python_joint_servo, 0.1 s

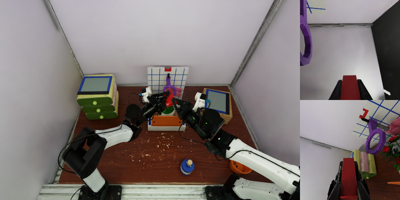R joints 44 66 47 20 11 70, 314 -47 341, 83 55 -5, 14 -29 -95, 22. L joints -36 95 50 66 19 -99, 355 -19 339, 53 -79 32, -14 29 95, 22. Camera -117 54 883, 63 2 -78, 1 -100 -1
right.servo_j([0.772, 1.150, 0.819, 0.346, 0.192, 1.225])
right.gripper.move(0.022)
left.servo_j([-0.625, 1.655, 0.872, 1.146, 0.338, -1.731])
left.gripper.move(0.022)

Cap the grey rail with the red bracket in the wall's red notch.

right.gripper.move(0.009)
left.gripper.move(0.014)
